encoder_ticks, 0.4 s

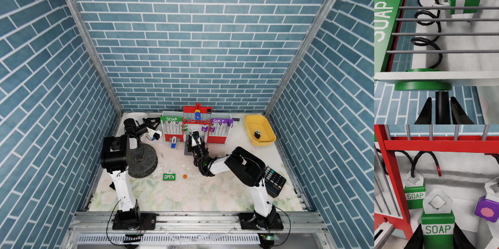R joints 47 123 57 60 37 2, 430 17 124, 98 18 -8, 18 -98 2, 35. L joints 8 123 65 54 60 92, 518 228 163, 62 -79 -3, -3 1 -100, 25. Camera -126 60 893, 64 -1 -77, 0 -100 1
2586,3450,2700,2736,2468,2069,35,2142,3444,2788,2664,2728,3092,25

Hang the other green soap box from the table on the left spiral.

2586,3447,2699,2751,2468,2073,0,2142,3444,2788,2664,2728,3092,25
